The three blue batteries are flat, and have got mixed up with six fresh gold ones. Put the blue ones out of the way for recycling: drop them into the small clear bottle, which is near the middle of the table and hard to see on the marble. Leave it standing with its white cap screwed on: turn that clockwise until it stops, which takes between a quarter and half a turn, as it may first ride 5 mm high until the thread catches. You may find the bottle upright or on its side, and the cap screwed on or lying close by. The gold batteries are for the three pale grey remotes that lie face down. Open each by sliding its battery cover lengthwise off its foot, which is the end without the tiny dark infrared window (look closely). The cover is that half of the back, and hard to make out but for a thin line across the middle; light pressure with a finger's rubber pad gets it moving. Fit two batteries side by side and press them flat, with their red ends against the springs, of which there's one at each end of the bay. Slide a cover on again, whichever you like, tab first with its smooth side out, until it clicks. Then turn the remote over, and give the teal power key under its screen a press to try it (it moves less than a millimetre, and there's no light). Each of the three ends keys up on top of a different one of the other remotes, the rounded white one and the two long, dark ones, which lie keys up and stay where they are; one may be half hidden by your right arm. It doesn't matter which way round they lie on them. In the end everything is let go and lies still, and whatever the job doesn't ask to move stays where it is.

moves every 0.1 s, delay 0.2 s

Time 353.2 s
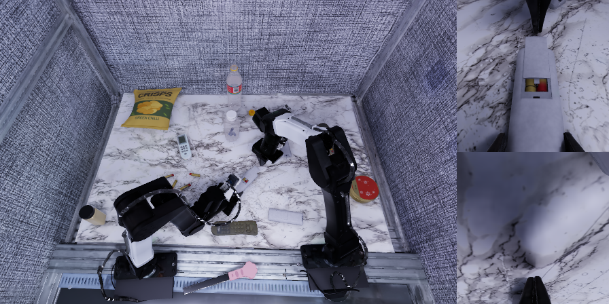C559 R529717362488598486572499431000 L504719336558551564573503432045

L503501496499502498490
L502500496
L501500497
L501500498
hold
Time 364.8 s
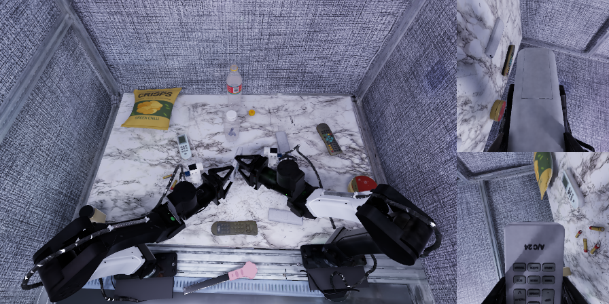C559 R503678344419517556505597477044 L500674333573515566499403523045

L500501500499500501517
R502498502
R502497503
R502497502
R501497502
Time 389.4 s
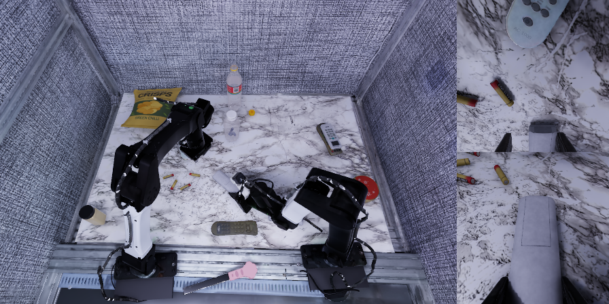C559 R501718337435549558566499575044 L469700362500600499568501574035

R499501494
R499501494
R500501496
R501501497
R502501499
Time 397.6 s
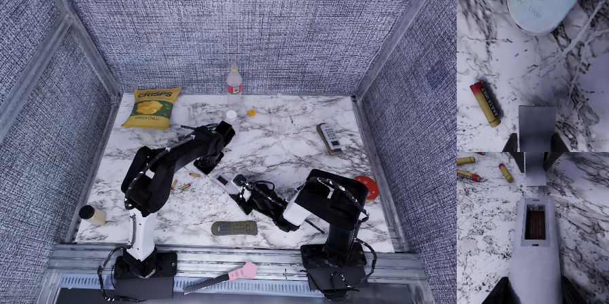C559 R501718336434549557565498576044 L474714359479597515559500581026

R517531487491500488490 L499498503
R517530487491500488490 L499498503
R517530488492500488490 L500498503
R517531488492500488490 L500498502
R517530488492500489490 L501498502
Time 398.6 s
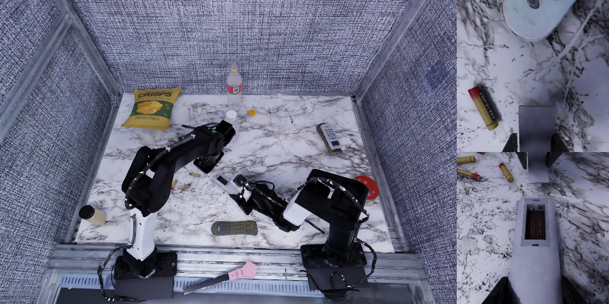C559 R502718336434549557565498576044 L474714360478596517559500580026

R514526490493501491490 L506500501498501498500
R511521492494501492490 L512499503496501495500
R506514495495501495490 L528497507491504489500
R501507498497501498490 L542496508486506482500
R498503500498501500490 L547501503484507481500
R495499502499501502490 L546507493483507483500
R495499502 L533515481486505489500
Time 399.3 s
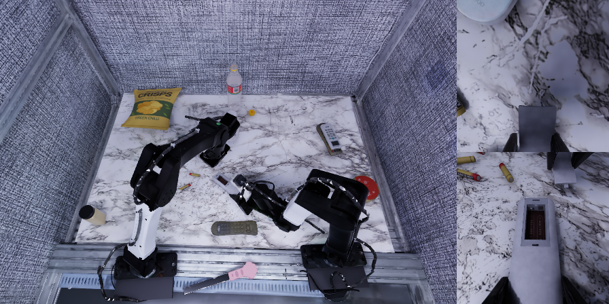C559 R502718336434549557565498576044 L485712367490599512563497578026

R496500501 L524519478489502493500
R496500501 L516518480493501496500
R496500501 L510518485495500497500
R496500502 L504515491496499497500
R496500501 L503511494497498497500
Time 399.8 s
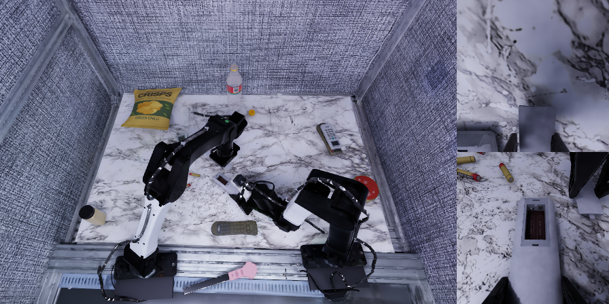C559 R502718336434549557565498576044 L493716362497600502567500574026

R497501501 L504507496498498497500
R498501501 L504506495498498498500
L503506495498498498500
L502506495497498498500
L502505496498498498500
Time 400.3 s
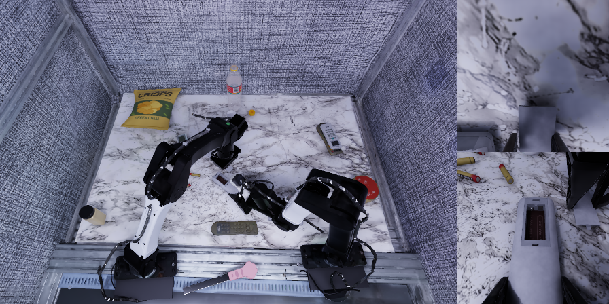C559 R501718336434549557565498576044 L493718362498600502567500574026

L502503497
L501502498
hold
hold
hold
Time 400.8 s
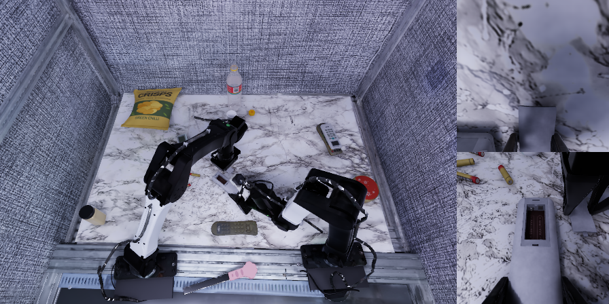C559 R501718336434549557565499576044 L494720361499600500566501575026

L501499500500500500515
L501499500500500500515
L500499500500500500509
hold
hold
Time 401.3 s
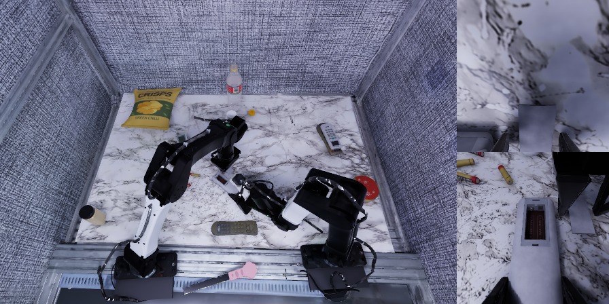C559 R501718336434549557565499576044 L494720361500600499565501576040

hold
L500490500
L500481500
L495470499500506501500
L490461499501511501500
L476466495500525502500
L464469493501537503500
L454473493501546503500
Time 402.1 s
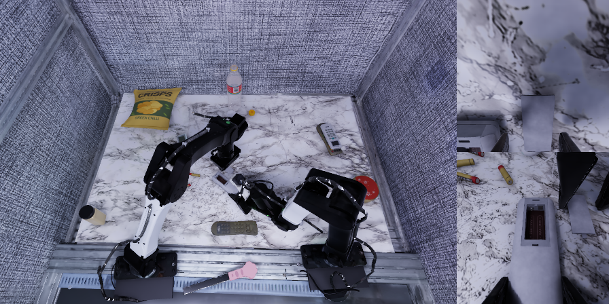C559 R501718336434549557565499576044 L493715360498600497572503570040

L450479493501550504500
L452483495501553504500
L455485496501555503500
L456484498501556502485
L456483499501557502485
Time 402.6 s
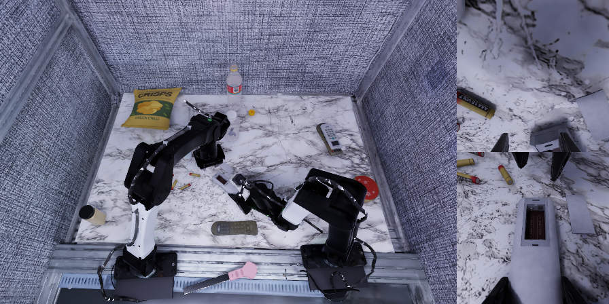C559 R501718336434549557565499576044 L475712355494600494597507523040

L456483500501557502492
L456484499500557502500
L456485499499557501500
L456485498498557501500
L456485498497557501500
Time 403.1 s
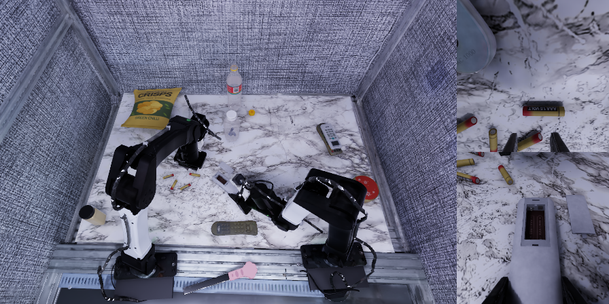C559 R501718336434549557565499576044 L457710352490599493592507460026

L456485498496557500500
L460494498496553500500
L464503497496548500500
L477513499498535500500
L489518504501523500500
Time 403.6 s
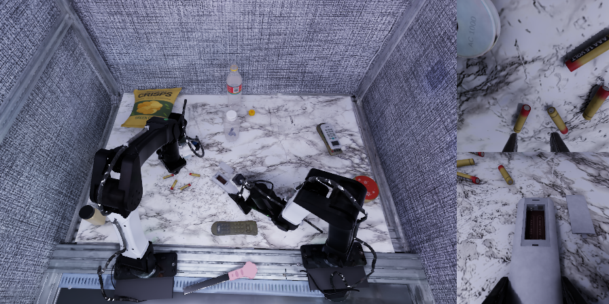C559 R501718336434549557565499576044 L441709350487599492557501418026

L497515508504514499500
L499513509504508499500
L499508508503505500500
L499504506503503500500
L498502504
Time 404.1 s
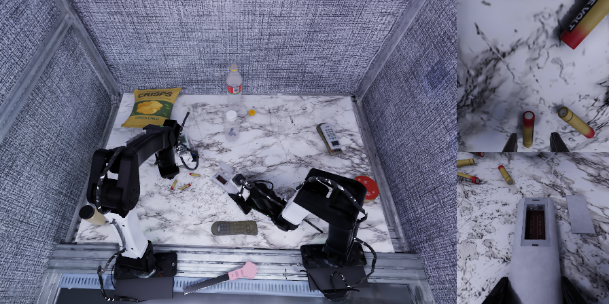C559 R501718336434549557565499576044 L437715349486599493537499407026

L498501502
L498500502
L498499502
L498499501
hold
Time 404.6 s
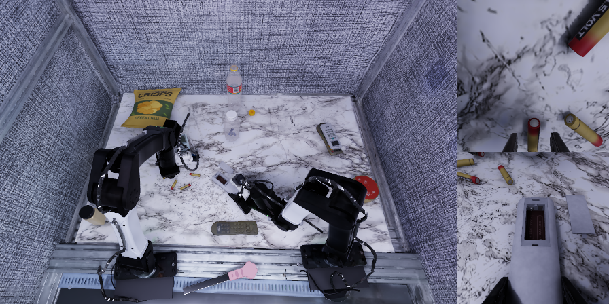C559 R501718336434549557565499576044 L437717350486599495536500407026

hold
hold
hold
hold
hold
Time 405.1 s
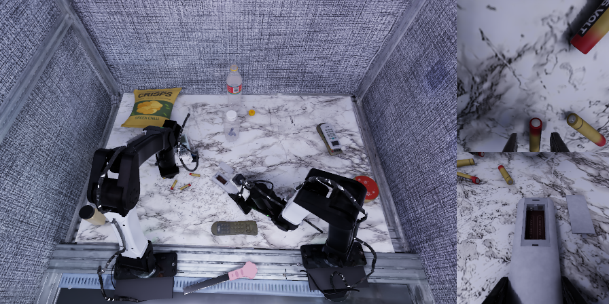C559 R501718336434549557565499576044 L437717350486599495535500406026

L499501499
L498503499500501501500
L498506499
L499508501
L499507501
L500505502
L500503501
L500503501
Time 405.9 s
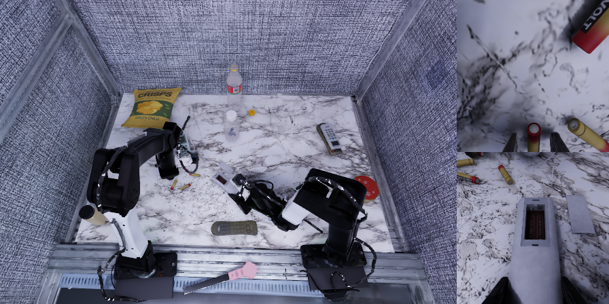C559 R501718336434549557565499576044 L436719350485599496534501406026

L500503500
L500503500
L500503500
L500503500
L500503499
L500502499
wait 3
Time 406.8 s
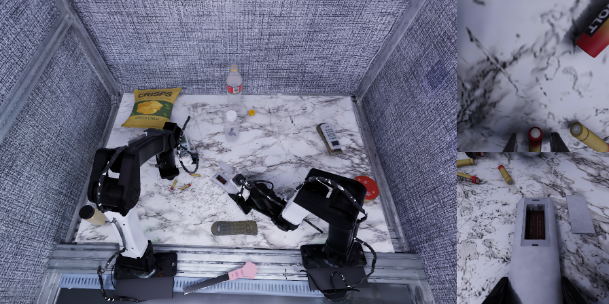C559 R501718336434549557565499576044 L436719350485599495534501406026

L500500500500500500475
L500500500500500500475
L500500500500500500491
L500500500500500500491
L500500500500500500491
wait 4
L500490500
L500480500
L511467500502487500491
L522455501506475501491
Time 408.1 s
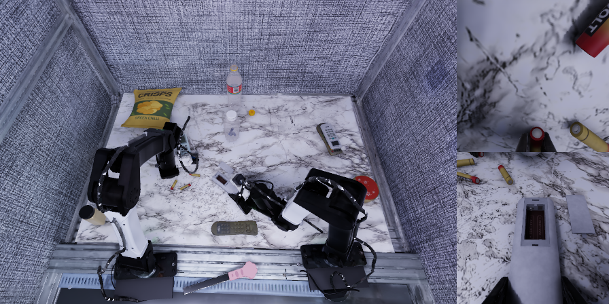C559 R501718336434549557565499576044 L436719350485599494534500406009

L535460500511459501491
L544468496513448501491
L547477494514440501491
L546481497515435500491
L547482500517432498491
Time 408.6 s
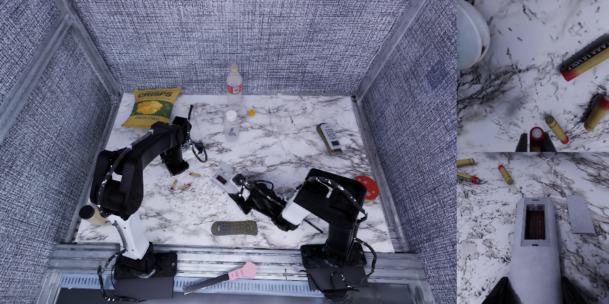C559 R501718336434549557565499576044 L446711350484599497564508423009

L547484501517431497491
L547485500516430496491
L548487500515430495491
L547490500513430494492
L547492498512430493491
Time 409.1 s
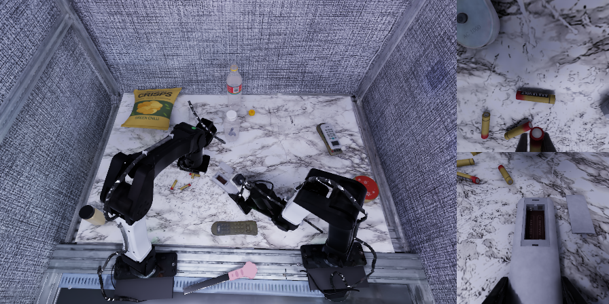C559 R501718336434549557565499576044 L465707349485599504598515490009

L543494497511435493491
L540495496510439493491
L530505495507455494491
L521514494504469496491
L512518496502481498491
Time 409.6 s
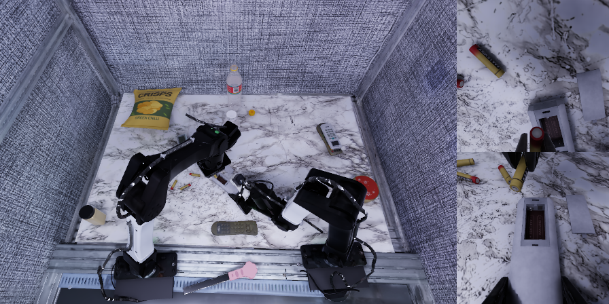C559 R501718336434549557565499576044 L483706349488599509580504560009

L507521498501489499492
L504514498501494499492
L504507499501496499492
L504501499
L504499499
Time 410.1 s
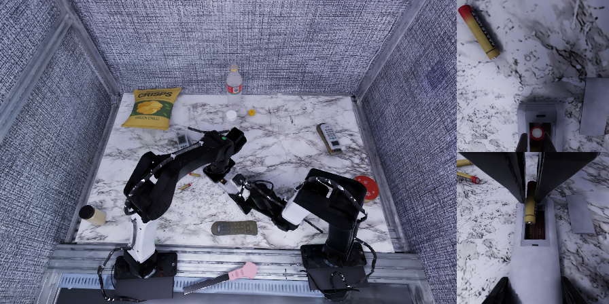C559 R501718336434549557565499576044 L486713348488599508567502575009

L504499498
L503499498
L503499498
L502499498
hold
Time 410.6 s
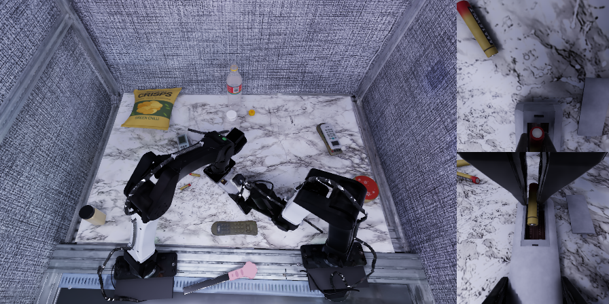C559 R501718336434549557565499576044 L486713348489599509566501576009

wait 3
L500501500
L500504500
L500506499
L501508498
L502508496
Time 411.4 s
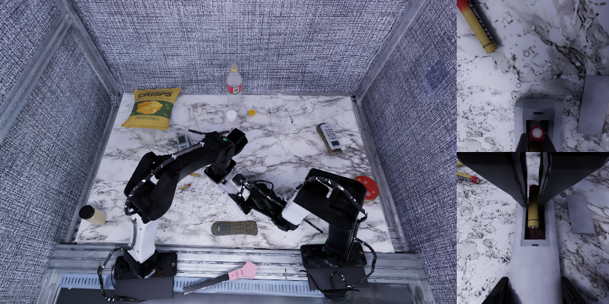C559 R501718336434549557565499576044 L487713348489599509565501576009

L503507495
L502506497
L500504498
L500503500
L499503500
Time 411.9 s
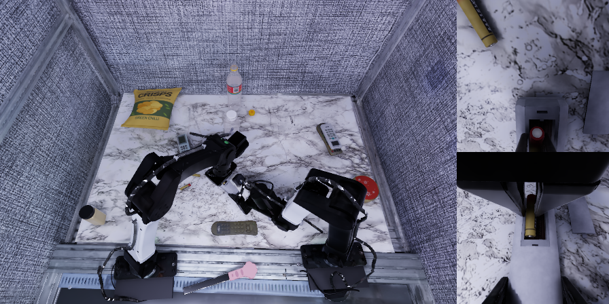C559 R501718336434549557565499576044 L488714346489599509565501576009

L499503500
L499503500
L499502500
hold
hold
hold
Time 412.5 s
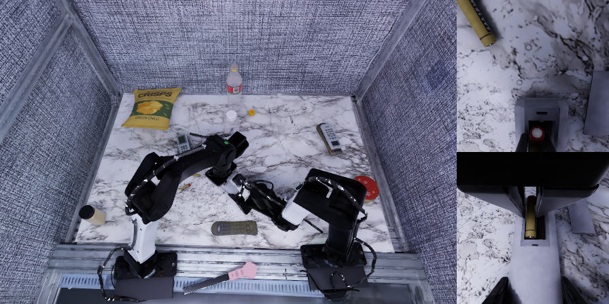C559 R501718336434549557565499576044 L488715346489599509565501576009

hold
hold
L500502498
L501502497
L501501498
L502500499
L502500499
L502500499
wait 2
L501499499500501500514
L501499499500501500509
L501499499500501500507
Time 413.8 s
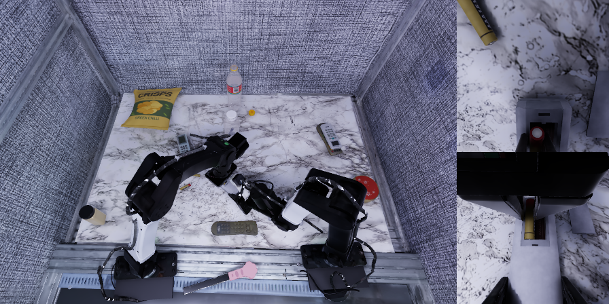C559 R501718336434549557565499576044 L488716346489599508565501576011

hold
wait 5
L499493501
L499487501
L497490503500500500482
L496494506501500499482
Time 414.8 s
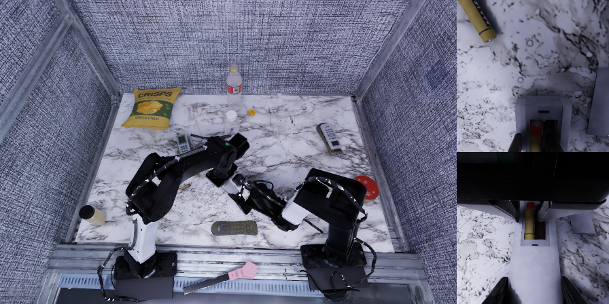C559 R501718336434549557565499576044 L488715345488599508566502575019

L497496506501500499495
L498496505
L499495505
L500495504
L500496504
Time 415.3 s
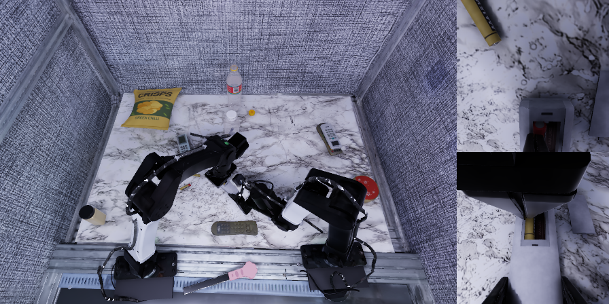C559 R501718336434549557565499576044 L487715345488599508566502575000

L500495504
L500496504
L500496504
L501496503
L502496502
L502496502
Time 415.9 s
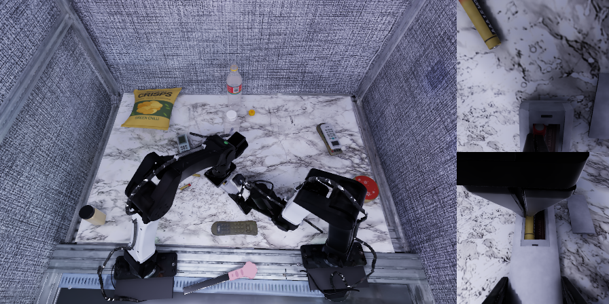C559 R501718336434549557565499576044 L487715346488599508566502575000

L501497501
L501498500
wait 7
L500500499
L500502499
L500504499
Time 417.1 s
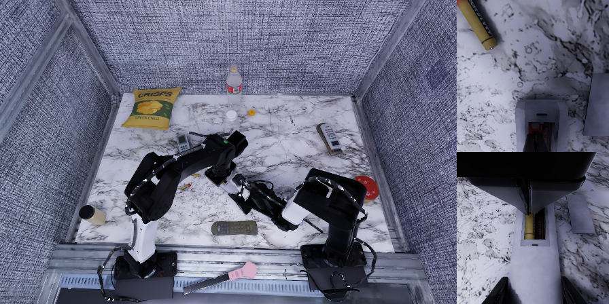C559 R501718336434549557565499576044 L487714346489599508566501575000

L500506498
L500510497
L499513495498500501500
L497516493496500501500
L497519492495500502500
L496523490494500502500
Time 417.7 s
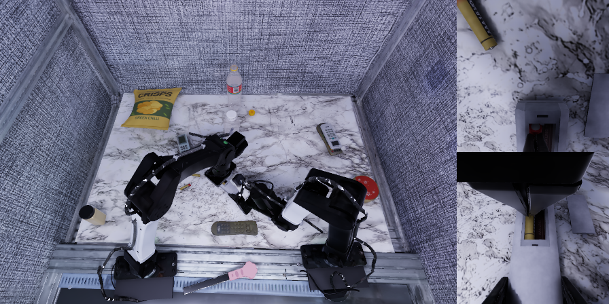C559 R501718336434549557565499576044 L487715346489599508566501575000

L496526489493500503500
L494529488493500504500
L494532486492500504500
L493531486492500504500
L493530487492500504500
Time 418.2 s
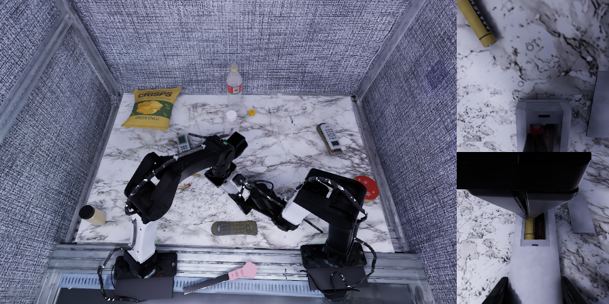C559 R501718336434549557565499576044 L487716346490599508566501575000

L493530487492500504500
L493530487492500504500
L493530487492500505500
L493530487492500505500
L493529487492500505500
L493530487492500504500
L492533486491500505500
L492536484490500505500
L492539482489500505500
L491542481489500505500
L491540482489500505500
L491540482489500505500
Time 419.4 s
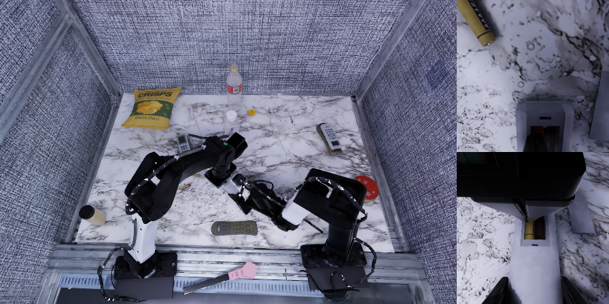C559 R501718336434549557565499576044 L487716346490599507566501575000

L491540481489500506500
L491540481489500506500
L491540481489500506500
L490540482489500505500
L491540482489500505500
L491540482489500505500
L491540481489500506500
L492531484490500505500
L493522487492500504500
L495509491494500503500
L497495495497500502500
L493485496498505501500
L489476499500509500500
L472477496501523499500
L455484494500535500500
L441494489498544502500
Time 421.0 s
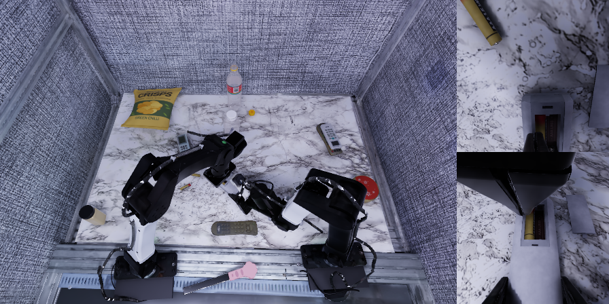C559 R501718336434549557565499576044 L486712345492599508570500571000

L442500490498550502500
L446502492498554501500
L449501493499557500500
L449500494500558500525
L449500493500559500525
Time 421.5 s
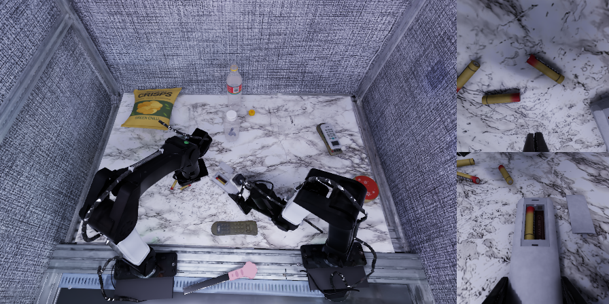C559 R501718336434549557565499576044 L462706340495600508595502531000

L457508494500553500517
L465517495499548500500
L482528497499535500500
L494534500500523499500
L502531504501513499500
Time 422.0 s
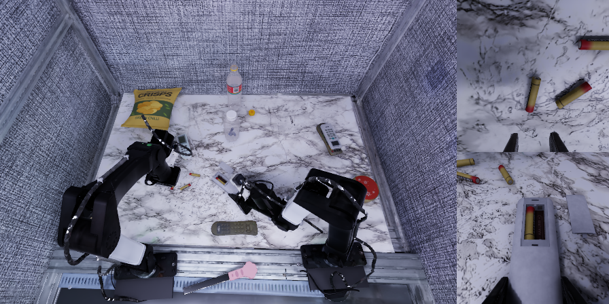C559 R501718336434549557565499576044 L441707337500600508597502475024

L504528506501507498500
L504520506501504498500
L503515505500503498500
L503512503
L503512501
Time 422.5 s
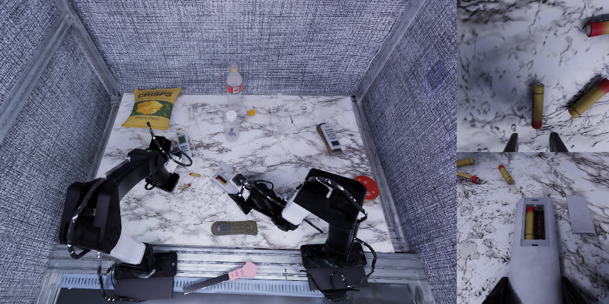C559 R501718336434549557565499576044 L440714337502600509592502461024

L503511501
L502511500
L502509500
L501506499
L501503500
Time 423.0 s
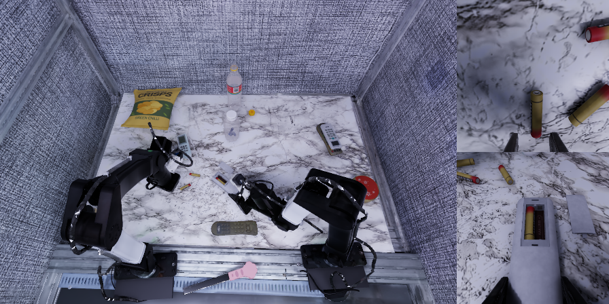C559 R501718336434549557565499576044 L441715337502600508592501460024

hold
hold
hold
hold
L500502500
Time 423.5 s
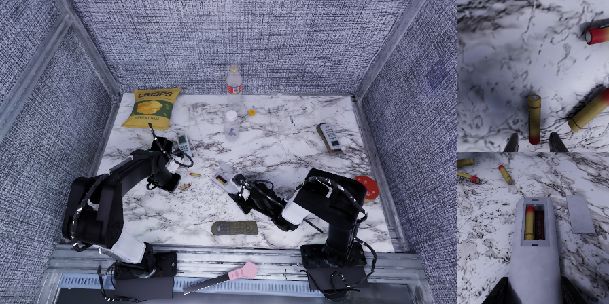C559 R501718336434549557565499576044 L441717338503600508591500459024

L500503500
L500506501
L500507501
L500507501
L500507502
L500504502
L500502502
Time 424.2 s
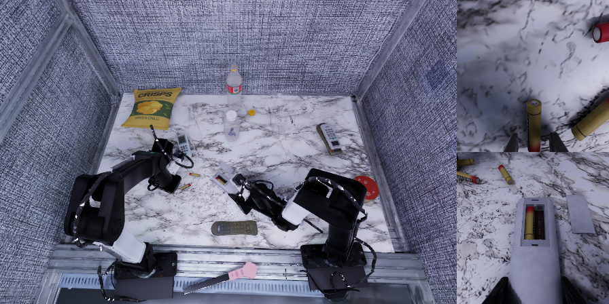C559 R501718336434549557565499576044 L441719337503600507591500459024

L500500502
hold
hold
hold
hold
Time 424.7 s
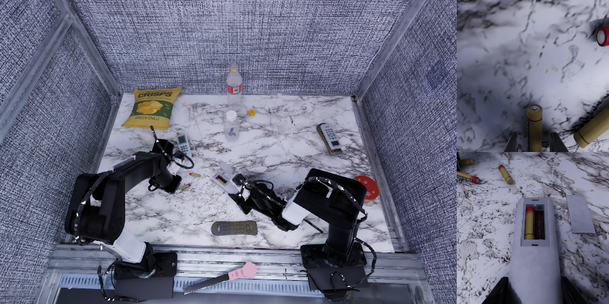C559 R501718336434549557565499576044 L441720338503600507591500459024

L500499500501499500476
L500499500501499500476
L500499500501499500491
L500499500500499500491
L500499500500499500491
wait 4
L500490500
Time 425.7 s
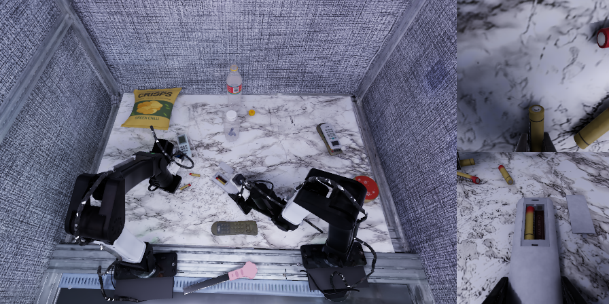C559 R501718336434549557565499576044 L441720338503600508592500460010

L500480499
L514466502498490500491
L529453507496480499491
L550459512492465498491
L561473507487453497491
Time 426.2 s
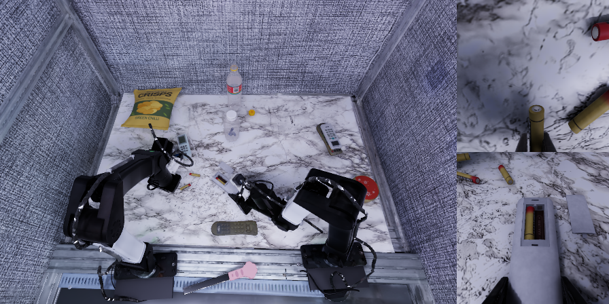C559 R501718336434549557565499576044 L445713339503600506594499467010

L565491501480443496491
L565498497477438495491
L566494499478435496491
L567490502479435496491
L559493500481443497491
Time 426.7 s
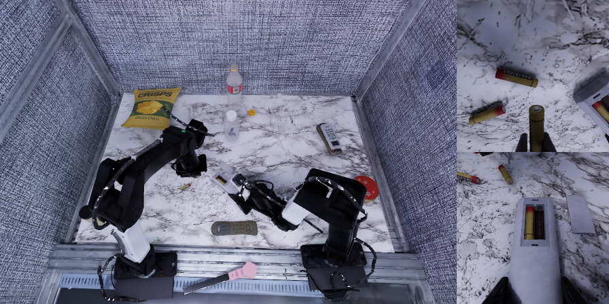C559 R501718336434549557565499576044 L473706345509599495597493525010

L549498497482450498491
L530510492486465500491
L519518491490477501491
L510522493493487501491
L505525496495493501491
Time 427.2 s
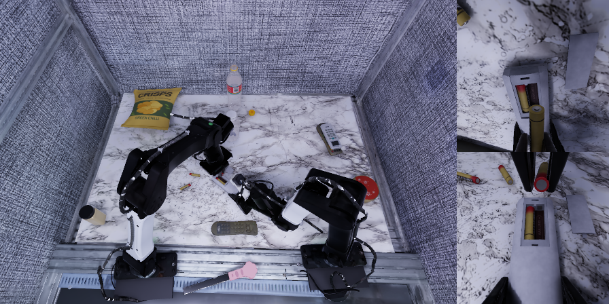C559 R501718336434549557565499576044 L491705346518598487572496570010

L502520497497497501491
L501514498
L501508498
L501505499
L501505497
